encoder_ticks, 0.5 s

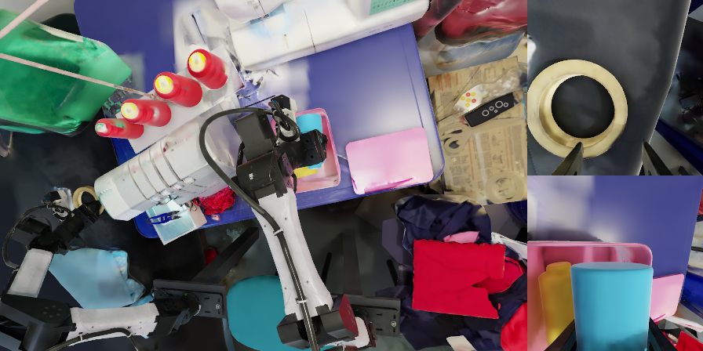R joints 21 126 113 -71 25 5, 450 -132 114, 25 -35 -90, 21 -89 40, 53. L joints 61 127 74 -20 17 28, 256 596 -49, 38 12 -92, 49 -87 9, 51. Camera 449 -199 839, -10 24 -97, -3 -97 -24
2287,3486,3337,1245,2337,2101,53,2740,3489,2888,1818,2237,2367,51

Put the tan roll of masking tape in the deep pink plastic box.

2281,3471,3243,1338,2315,2097,48,2717,3550,2931,1843,2236,2342,50
